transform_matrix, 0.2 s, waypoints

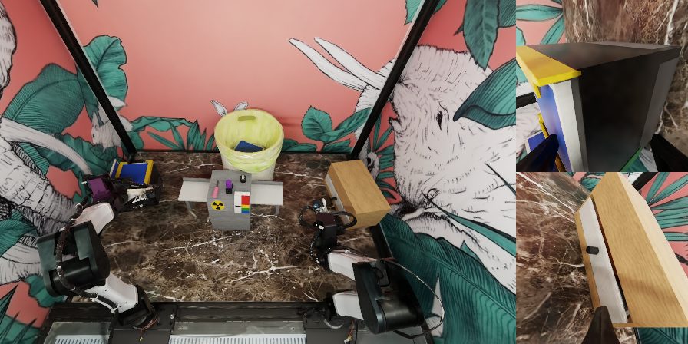R 323 -356 94, 79 -47 -38, -13 -74 66, 0. L 418 446 120, 75 10 -65, -65 -7 -76, 86. Camera -122 -35 904, 63 -3 -77, -1 -100 3
right matrix: 0.595 -0.128 0.794 0.323 0.472 -0.743 -0.474 -0.356 0.651 0.657 -0.381 0.094; gripper: 0.000
left matrix: 0.119 -0.650 0.750 0.418 -0.993 -0.070 0.097 0.446 -0.011 -0.756 -0.654 0.120; gripper: 0.086

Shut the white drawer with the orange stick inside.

right matrix: 0.595 -0.128 0.793 0.323 0.472 -0.743 -0.474 -0.356 0.650 0.657 -0.382 0.094
left matrix: 0.120 -0.703 0.701 0.421 -0.993 -0.096 0.074 0.441 0.015 -0.705 -0.709 0.098
